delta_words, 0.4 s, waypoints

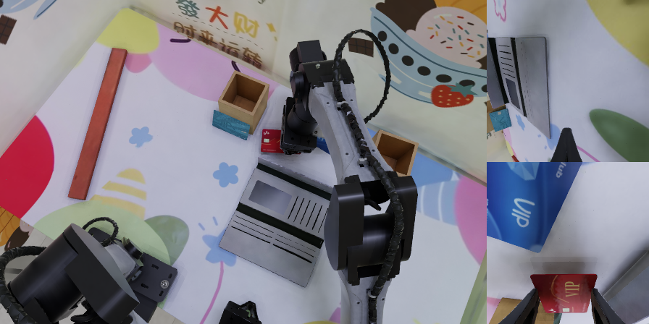R 99 774 306, -15 99 -2, -10 -4 -99, 52. L 12 763 -28, 33 77 55, -30 63 -71, 0. Camera 811, 0 95 31, 100 0 0

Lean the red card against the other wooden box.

R right 45 up 62 near 50 tipaway 3 ccw 20 tipright 10 close 7 L right 0
